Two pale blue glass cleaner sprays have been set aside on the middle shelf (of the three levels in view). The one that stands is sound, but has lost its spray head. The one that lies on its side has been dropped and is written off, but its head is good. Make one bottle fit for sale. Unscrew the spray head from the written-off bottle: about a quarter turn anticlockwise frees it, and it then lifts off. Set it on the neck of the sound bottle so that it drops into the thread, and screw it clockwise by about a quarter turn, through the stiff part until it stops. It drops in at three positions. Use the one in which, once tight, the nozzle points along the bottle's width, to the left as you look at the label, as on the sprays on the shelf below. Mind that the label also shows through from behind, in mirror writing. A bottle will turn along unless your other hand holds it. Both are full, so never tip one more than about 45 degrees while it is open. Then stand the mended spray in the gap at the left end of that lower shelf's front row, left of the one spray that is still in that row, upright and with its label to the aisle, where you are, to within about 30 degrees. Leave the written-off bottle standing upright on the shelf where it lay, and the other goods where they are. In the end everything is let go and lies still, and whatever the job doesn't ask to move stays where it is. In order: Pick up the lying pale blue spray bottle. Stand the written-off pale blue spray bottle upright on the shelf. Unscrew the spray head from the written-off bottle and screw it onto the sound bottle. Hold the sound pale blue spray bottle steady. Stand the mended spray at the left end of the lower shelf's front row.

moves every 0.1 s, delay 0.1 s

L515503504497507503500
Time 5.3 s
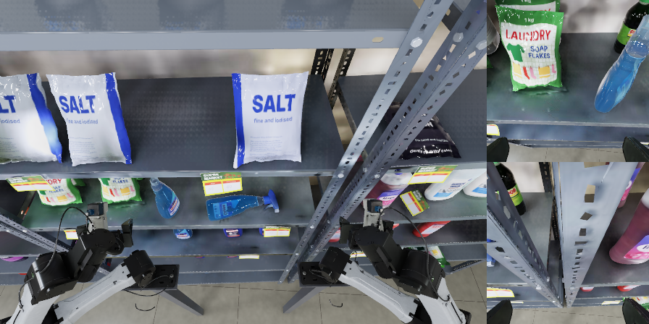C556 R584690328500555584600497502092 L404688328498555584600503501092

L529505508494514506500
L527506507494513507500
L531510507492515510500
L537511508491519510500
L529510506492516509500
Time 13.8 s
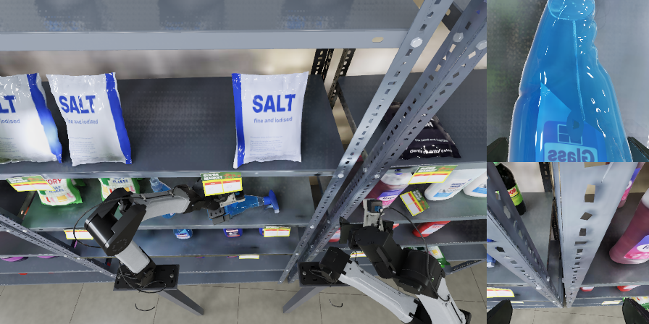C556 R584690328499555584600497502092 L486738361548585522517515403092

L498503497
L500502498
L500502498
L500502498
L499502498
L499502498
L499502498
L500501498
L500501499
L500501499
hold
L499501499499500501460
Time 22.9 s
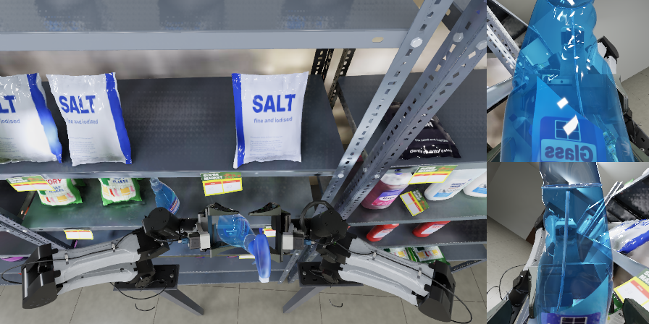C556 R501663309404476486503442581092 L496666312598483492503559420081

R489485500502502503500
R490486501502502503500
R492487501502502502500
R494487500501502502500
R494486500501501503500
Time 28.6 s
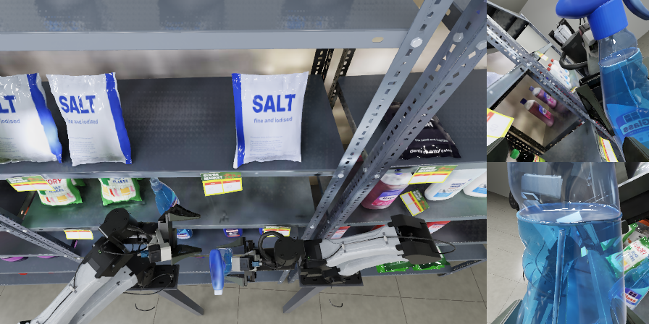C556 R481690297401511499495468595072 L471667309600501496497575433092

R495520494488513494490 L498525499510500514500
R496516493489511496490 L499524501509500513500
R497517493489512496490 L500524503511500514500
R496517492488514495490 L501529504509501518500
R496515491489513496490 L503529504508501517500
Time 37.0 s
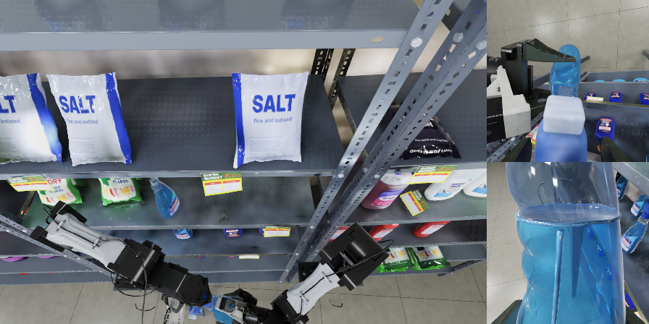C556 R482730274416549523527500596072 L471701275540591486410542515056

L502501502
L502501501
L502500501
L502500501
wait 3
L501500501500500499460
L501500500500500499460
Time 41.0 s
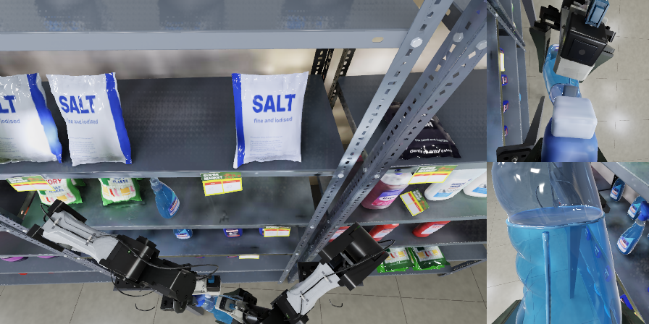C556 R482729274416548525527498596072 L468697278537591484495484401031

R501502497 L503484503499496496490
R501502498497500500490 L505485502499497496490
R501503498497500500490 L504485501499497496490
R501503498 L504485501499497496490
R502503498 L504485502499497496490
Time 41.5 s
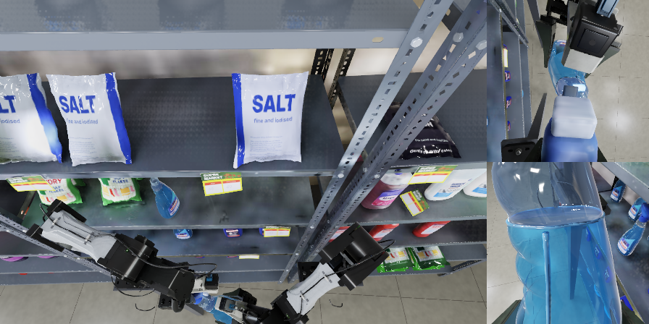C556 R482729274416548524527499596072 L467696278538591485496485401031

R502504498 L504486502499497496490
R502504498 L504486501499498496490
R502504498 L504486501499498497490
R502504498 L504486501499498497490
R502504498 L504486501499498496490
R502504498 L504486501499498496490
R502504499 L504486501499498497490
R502503499 L504486501499498497490
R502503500 L504486501499498496490
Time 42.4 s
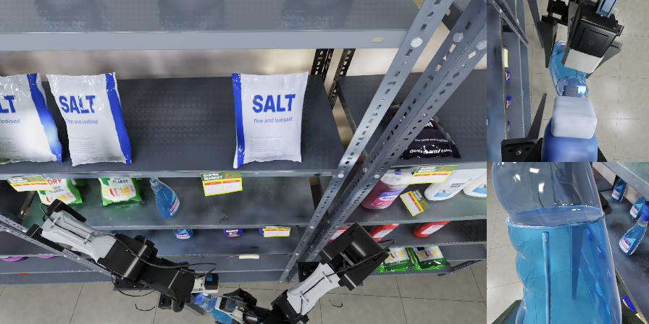C556 R482729274416548524527501596072 L468696278538591485496485401031

R501503500 L504486501499498496490
R501503500 L503486501499498497490
R501503500 L503486501499498497490
R501503500 L504486501499498496490
R501503500 L504486501499497496490
R501503501 L504486501499498496490
R501503501 L504486501499498496490
R501503501 L504486501499498497490
R501502501 L504486501499498497490
R501502501 L504486501499498496490
R508501515504504502490 L502481501499498496490
R514501529507509505490 L499477502499498497490
R517501537509512505490 L499475502499498496490
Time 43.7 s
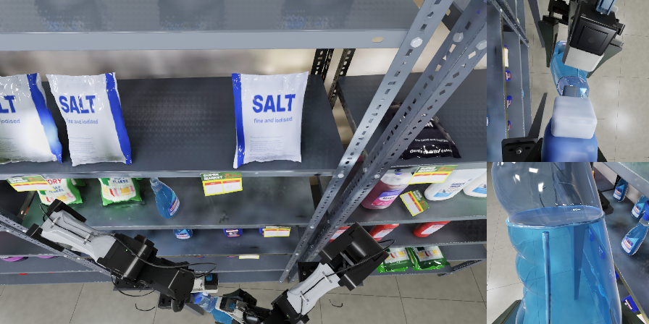C556 R483729275414546524529503596072 L467695279537592485496485401031

R511495545512516505490 L502479501498497496490
R502486549513518506490 L503484501499497496490
R498484545512517506490 L503485501499497496490
R497485548512518504490 L503486502499497496490
R494485548512518503490 L503486501499498496490
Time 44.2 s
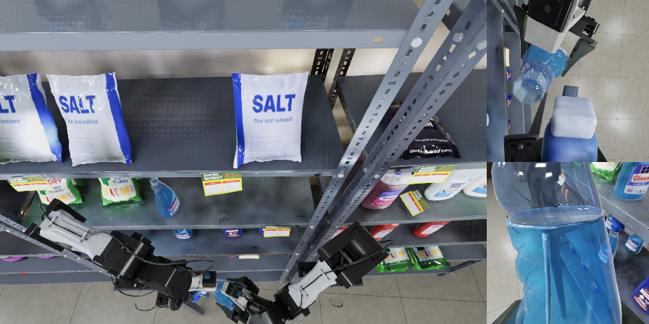C556 R483725287416535542544498590072 L467693279538591485497485401031

R493485547512518502490 L503486501499498496490
R493484547511518502490 L503486501499498496490
R493483546511518502490 L503486501499498496490
R493482546510518502490 L502486501499498496490
R497483547509519501490 L502488501499498497490
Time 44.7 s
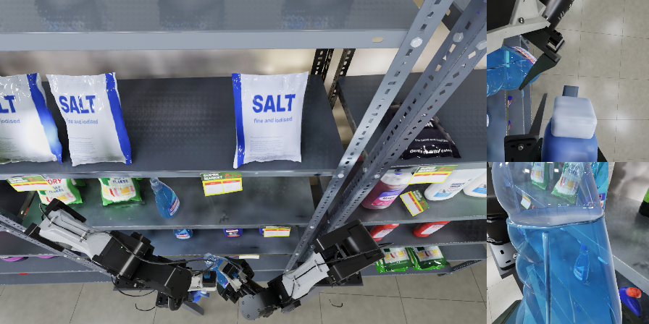C556 R479718304425524562563495578072 L467692279539591485497485401031

R500484547509519500490 L501492501
R502484547508519501490 L500495501
R506485547507519501490 L500496501
R509487547507519500490 L501496501
R511489547506518499490 L501496501
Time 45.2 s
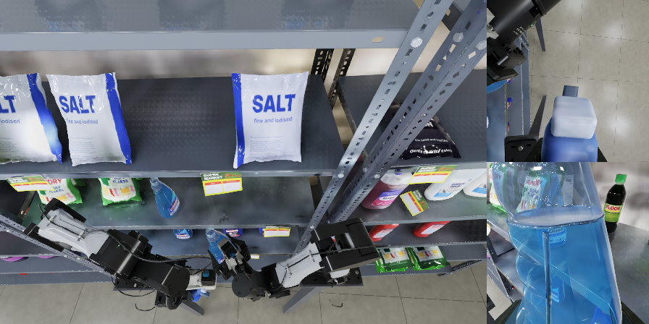C556 R480711321441516579579495561072 L467691279540590485497485401031

R512488547506519499490 L500496500
R513488546506519500490 L500496500
R511488542505518500490 L500496501
R514491542505518498490 L501496501
R516492542504518498490 L501496501
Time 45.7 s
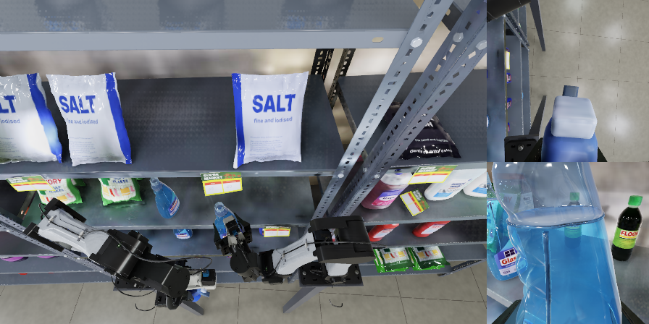C556 R485705338460509591592497540072 L467691279540590485497485401031

R517492542504517499490 L500496500
R518495542504516499490 L500496500
R518498542504515497490 L500496501
R516502539503514495490 L501496501
R508511530502508494490 L501496501
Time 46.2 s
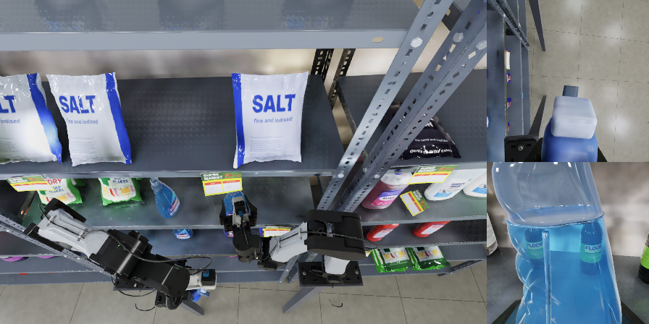C556 R494702354482503598598500518072 L467691279540590485497485401031

R500518522501503495490 L500496500
R495525515500500495490 L500496500
R494526511499498494490 L500496500
R494521509499497495490 L500496501
R494518507500497496490 L501496501
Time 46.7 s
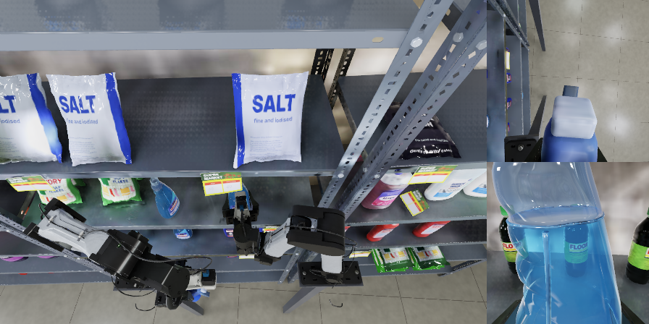C556 R495708359488503599599498512072 L467691279540590485497485401031

R495517506500497497490 L501496501
R495519505499497495490 L500496500
R496515504499497495490 L500496500
R496513504500497496490 L501496500
R497514504500497496490 L501496501
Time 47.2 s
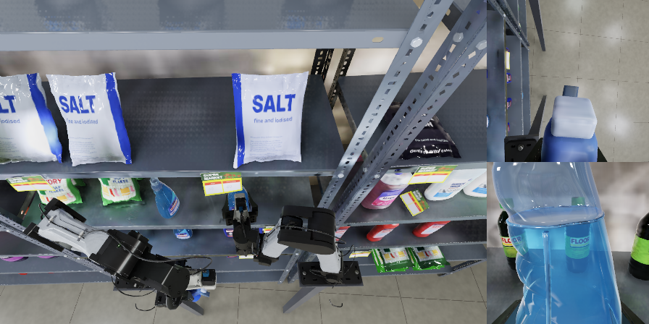C556 R494711360488502599599501512072 L467691279540590485497485401031

R497518504499497494490 L500496501
R497518504499497494490 L500496500
R497514504499497495490 L500496500
R498511504499497495490 L501496501
R498510504499497495490 L500496501
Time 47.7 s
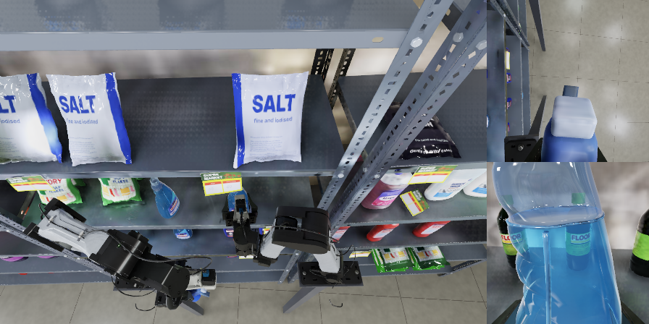C556 R494714360488502599599500512072 L467691279540590485497485401031

R498509504499497495490 L500496500
R498510504499497495490 L500496500
R498509504499497495490 L501496501
R498510504499497495490 L501496501
R498509504499497495490 L500496500
R498509504499497495490 L500496500
R498510504499497495490 L501496501
R498509504499497495490 L501496501
R498509504499497495490 L500496500
R498510504499497495490 L500496500
R498509504499497495490 L500496500
R498509504499497495490 L501496501
R498509504499497495490 L501496501
R498509504499497495490 L500496500
R498509504499497495490 L500496500
R498509504499498496490 L500496500
R498509503499498496490 L501496501
R499509502499499496490 L501496501
R499509501500499496490 L500496500
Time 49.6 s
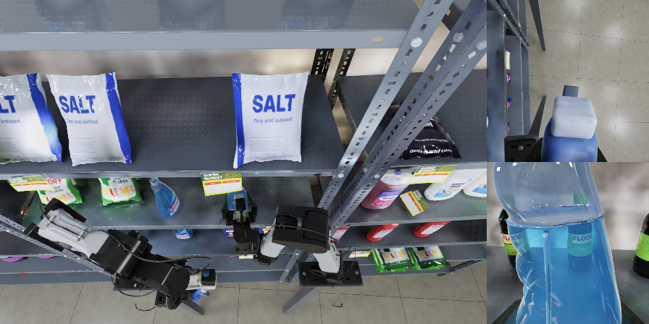C556 R494714360487502599599500513072 L467691279540590485498485401031

R500509501500499496490 L500496500
R500509501499499495490 L501496501
R500509500499499495490 L501496501
R500509500499499496490 L500496500
R500508500499499496521 L500496500
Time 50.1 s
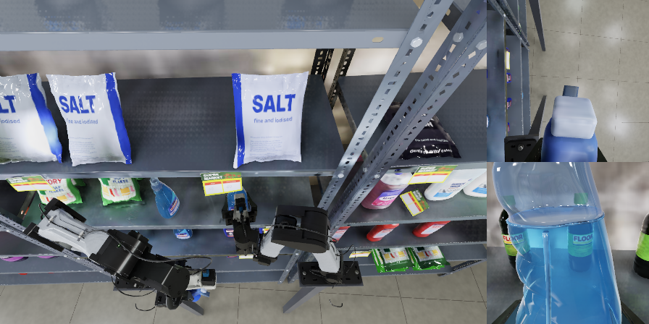C556 R494714361486502599599500514072 L467691279540590485498485401031

R500507500499499496521 L500496500
R500507500499499496517 L500496500
R501506500 L501496501
R504495488500500499500 L501496501
R506485477500501500500 L500496500
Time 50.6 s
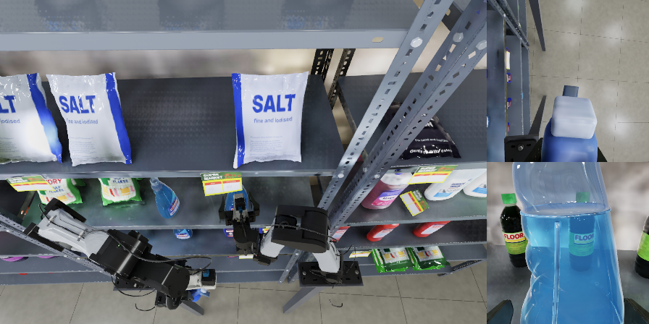C556 R493714361485502599599499515091 L467691279540590485498485401031

R509483466 L500496500
R512489459 L501496501
R506500462499499498500 L501496501
R498503466499496497500 L500496500
R484504475500490498500 L500496500
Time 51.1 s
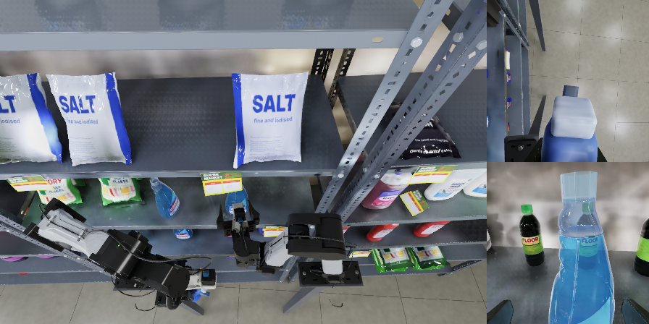C556 R491707347480502598598500520091 L467691279540590485498485401031

R472504481500486498500 L500496500
R473505487500487497500 L501496501
R464508486500483495500 L501496501
R458511483500479494500 L500496500
R466512485500482494500 L500496500
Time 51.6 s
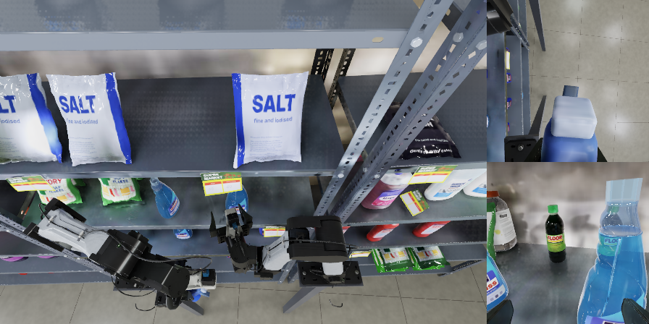C556 R482706343466501594594503534091 L467691279540590485498485401031

R464513489500480494500 L500496500
R460514492500478494500 L500496500
R453516498500476493500 L501496501
R452519505501475493500 L501496501
R466517503501481494500 L500496500
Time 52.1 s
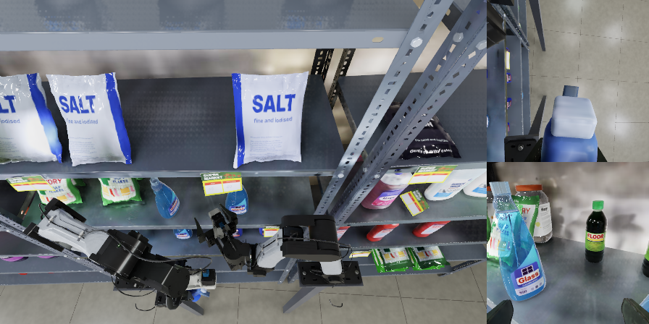C556 R467707344444503583583501556091 L467691279540590485498485401031

R465520502501481494500 L500496500
R461520503500479495500 L500496500
R468519503500483495500 L500496501
R469521503500482495500 L501496501
R469521502501482495500 L501496500
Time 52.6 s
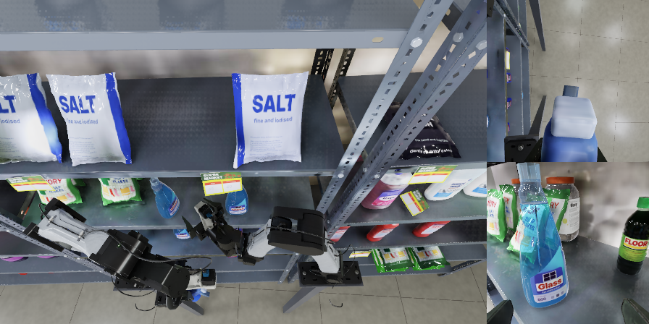C556 R455711347428503569569499572091 L467691279540590485498485401031

R469523505501483494500 L500496500
R479520500501488494500 L500496500
R482517498500491495500 L501496501
R484516500500493496500 L501496501
R485517504500495496500 L500496500
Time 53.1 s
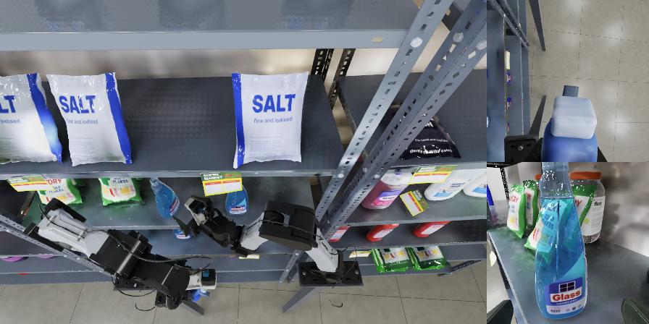C556 R446712350419503559559498581091 L467691279540590485498485401031

R488519505500497495500 L500496500
R490518503500497495500 L500496500
R491517503500498495500 L501496501
R491517503500498496500 L501496501
R492517504499498496500 L500496500
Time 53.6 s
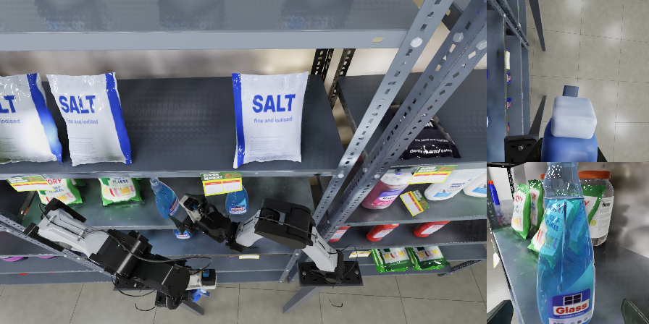C556 R442713352417503556556497583091 L467691279540590485498485401031

R493518503499498495500 L500496500
R496517502499499495500 L500496500
R497516500500499496500 L501496501
R499517500500500496500 L501496500
R499517500500500496500 L500496500
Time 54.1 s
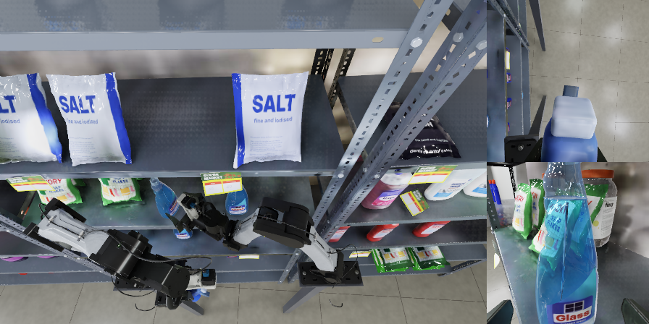C556 R440714353417504555555497583091 L467691279540590485498485401031

R499516500499500496500 L500496500
R499515500499500496500 L501496501
R499515500500500497500 L500496501
R499515500500500497500 L500496500
R499515500500500496500 L500496500
R499515500499500496500 L501496501
R500514500499500497500 L501496501
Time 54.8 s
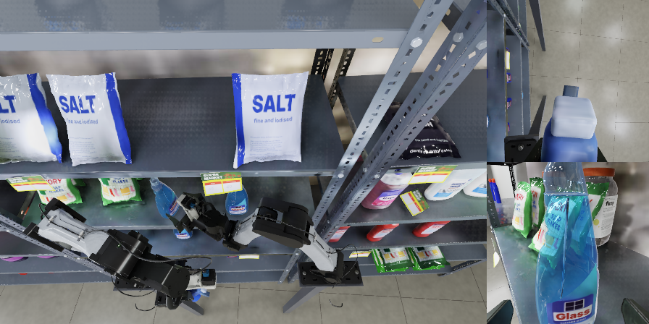C556 R440714353417504555555497583091 L467691279540590485498485401031

R500514500500500497500 L500496500
R500514500500500496500 L500496500
R500515500500500496500 L500496500
R500514500500500497500 L501496500
R500515500499500497500 L501496500
R500515500499500496500 L500496501
R500515500499500496500 L500496500
R500514500500500496500 L501496500
R500514500500500497500 L501496501
R500514500500500497500 L500496501
R500514500499500497500 L500496500
R500515500499500496500 L500496500
R500515500499500496500 L501496501
R500515500500500496500 L501496501
R500514500500500497500 L500496500
R500514500500500497500 L500496500
R496517504500495496500 L500496500
R492520508500491495500 L501496501
R490522511501487495500 L501496500
R488524509501484495500 L500496500
R482521504500487495500 L500496500
R478517501500491496500 L501496500
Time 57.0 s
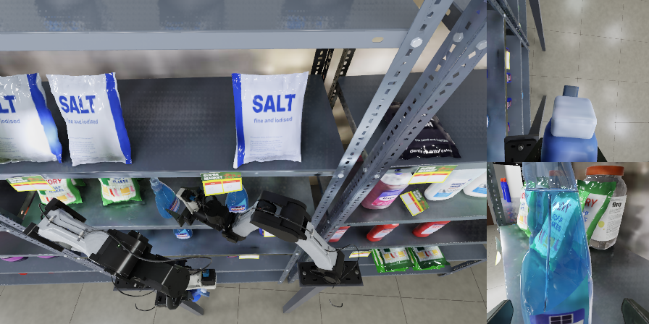C556 R437716360411505545545496589091 L467691279540590485498485401031

R480513498500494497500 L501496501
R484514499500496497500 L500496500
R487517501499498496500 L500496500
R488518502499499496500 L501496501
R490517502499499496500 L501496501
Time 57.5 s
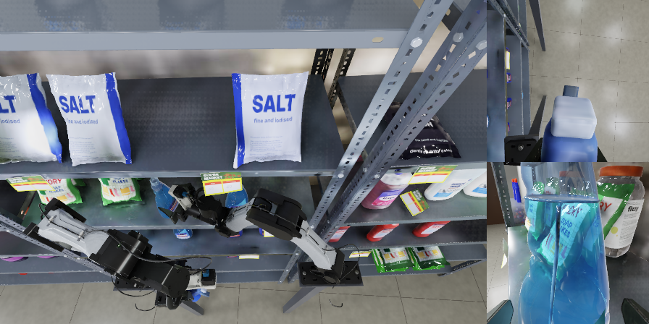C556 R430715360409504541541495591091 L467691279540590485498485401031

R491517502499499497500 L500496500
R493518501499500497500 L500496500
R494518502499500497500 L500496500
R493517502499500496500 L501496500
R495516501499500496500 L501496501
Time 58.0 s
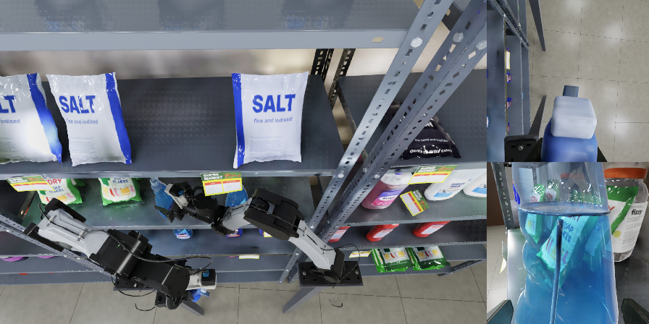C556 R427714361409503541541496591091 L467691279540590485498485401031

R497516500499500497500 L500496501
R499519500499500496500 L500496500
R499519500499500496500 L500496500
R499519500499500496500 L501496501
R499519500499500496500 L501496500
R499519500499500496500 L500496500
R499516499499500497500 L500496500
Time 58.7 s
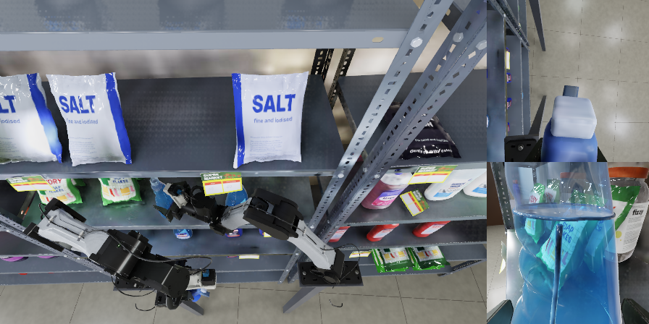C556 R426716362409504541540495591091 L467691279540590485498485401031

R500509499 L501496501
R500503499 L501496501
L500496500
L500496500
L500496500
L501496500
L501496501
L500496501
L500496500
L500496500
L501496500
L501496500
L500496501
L501496501
L501496500
L500496500
L500496500
R500501500500500499460 L501496501
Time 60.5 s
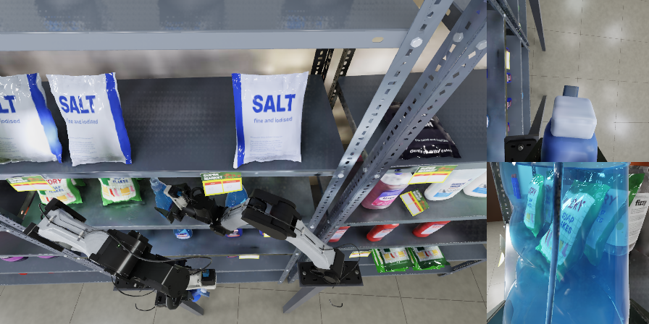C556 R426718362409506541540495591091 L467691279540590485498485401031

R500501500500500499460 L501496501
R500501501500501500460 L500496500
R500501501499501500460 L500496500
R500501501499501500460 L500496500
L501496500
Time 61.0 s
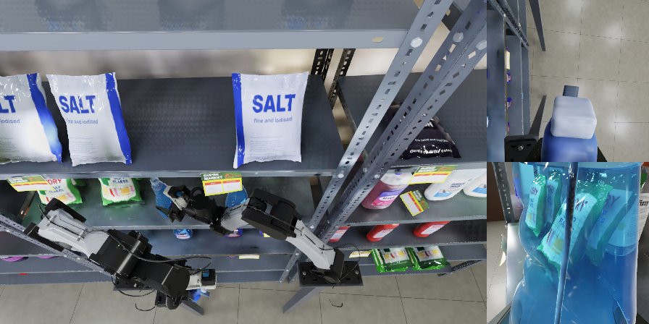C556 R426718361408506540539495592076 L467691279540590485498485401031

R501501502 L501496501
R501500502 L500496501
L500496500
R503488500 L500497500
R505475499 L501497500
R513464496 L500497500
R520455493 L500497500
R522453481501503502490 L500498500
R521450471502505502490 L500498500
R516449469503506504490 L500498500
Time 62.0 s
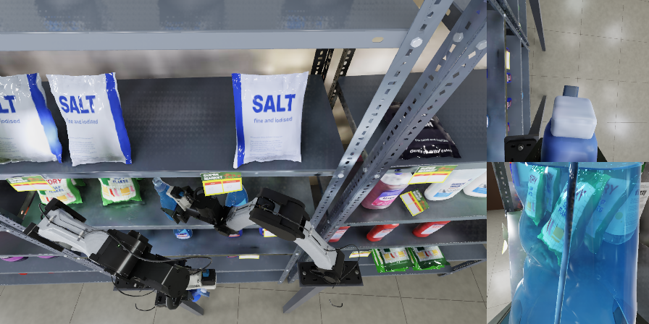C556 R433718357411517542541494591076 L467691279540590485498485401031

R514452463504506505490
R514455463504508505490
R517458464504510505490
R520463467504509505490 L500499500
R524468469503509505490
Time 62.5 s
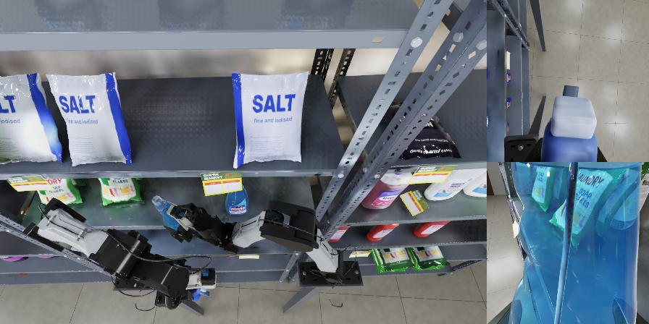C556 R438718339414523546544488589076 L467691280541590485498484401031

R526472473502509505490 L500500499
R527475475502508506490 L500500499500501501490
R526474476501507508490
R525470477500506510490 L500501499
R522470476499505512490
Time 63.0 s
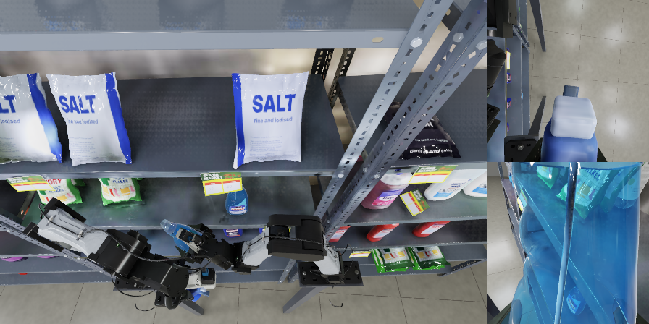C556 R449727326418531549545481587076 L467690280541590485498484401031

R519473475498504513490
R517478474498503512490
R516483473497502511490
R516486472496501510490
R515491472495501509490
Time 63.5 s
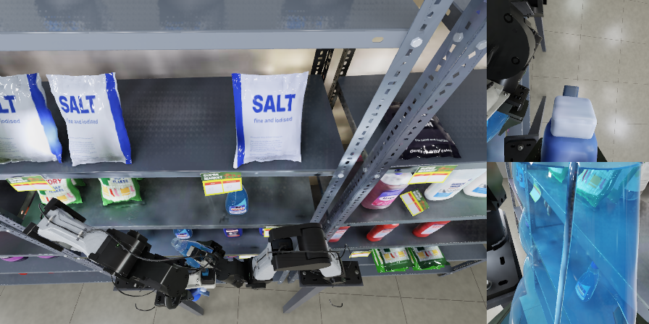C556 R457730313416529546543484589076 L467690280541590485498484401031

R516496471494500507490
R516499471494500506490
R517503471494500505490
R518503471493500505490
R519502471493500504490
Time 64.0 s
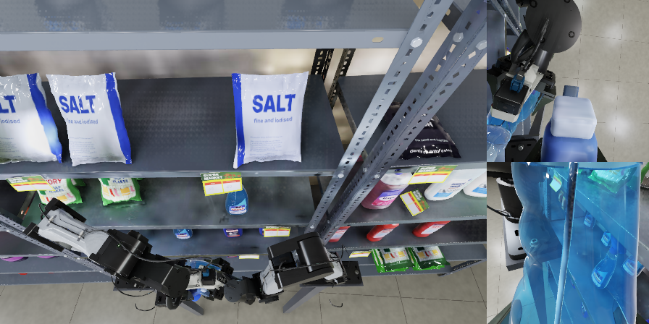C556 R464737298413532538536488593076 L467691279540590485498485401031

R519500471493500505490
R520499471492500505490 L501502501502504501490
R521500471492500504490 L501505502504507503490
R521499472492500503490 L502507502505510504490
R521498474492500503490 L503507502505511504490
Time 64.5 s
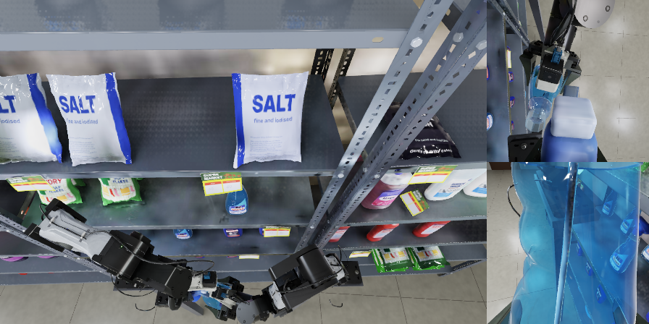C556 R473744283412538528527493596076 L467693279536592486493488401031

R520497479493500503490 L502506502504511503490
R516495484493501503490 L502505502503510503490
R513493489494502503490 L502504502503508502490
R510491491495503504490 L502503501502507502490
R506488495495504506490 L501502501502505501490
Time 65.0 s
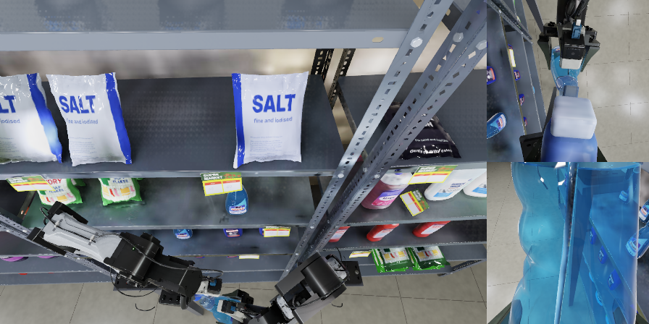C556 R481748274412544519520497598076 L468695280530595487481492402031

R502485499496505506490 L502504500501503500490
R500485504497505506490 L503506500
R499485505498505506490 L503509500501502501490
R499484505498505506490 L503512500
R499484504498505506490 L503514500
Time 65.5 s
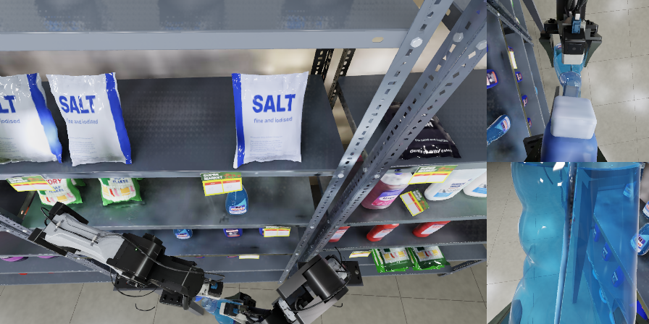C556 R482749273412544518520498598076 L469696279529595487477493403031

R499484504498505506490 L502516501501501502490
R499484504498505506490 L499516502
R499484504498505506490 L498514502
R499484504498505506490 L498511502
R498485504499504506490 L499510502
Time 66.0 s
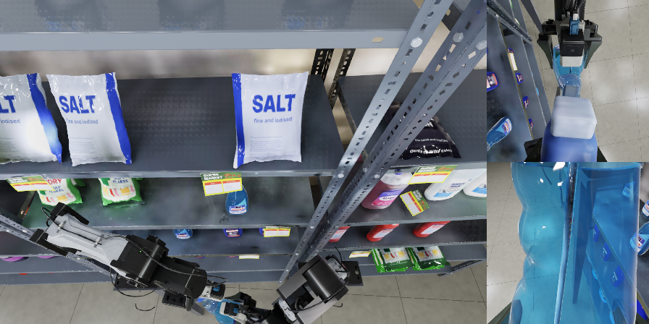C556 R482749273412544519521499598076 L469697279529595487476494403031

R498485502498504506490 L499510502
R498485502499503505490 L499510502
R498486502499503505490 L499510501
R498486502499503505490 L499510501
R498486502499503505490 L499508501
